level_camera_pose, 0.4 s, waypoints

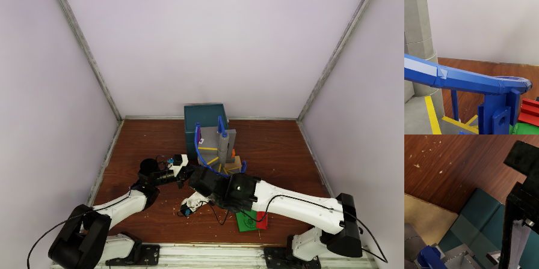R -3 644 311, -33 74 58, -62 -64 46, 11. L -14 650 372, 97 0 25, 25 2 -97, 0. Camera 874, 0 77 64, 100 0 0
R499661328467574558438436546011 L497662343597500525525502403000

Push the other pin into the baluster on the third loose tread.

R497658328462571559442432544000
